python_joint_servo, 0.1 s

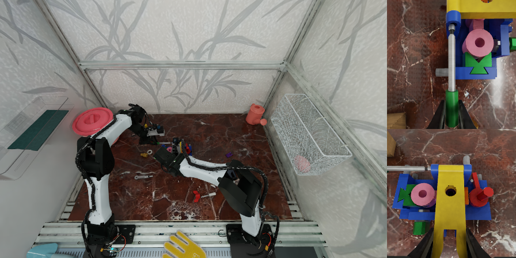R joints 56 112 79 -29 33 45, 333 27 90, 68 3 -74, 4 -100 -1, 39. L joints -8 128 111 -70 29 79, 431 163 85, -2 -49 -87, -100 -3 4, 14. Camera -53 -57 797, 64 0 -77, 0 -100 0
right.servo_j([0.979, 1.960, 1.383, -0.502, 0.573, 0.794])
right.gripper.move(0.039)
left.servo_j([-0.146, 2.238, 1.930, -1.215, 0.500, 1.375])
left.gripper.move(0.014)

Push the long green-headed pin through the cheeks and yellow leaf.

right.gripper.move(0.028)
left.servo_j([-0.167, 2.236, 1.930, -1.203, 0.499, 1.370])
left.gripper.move(0.000)
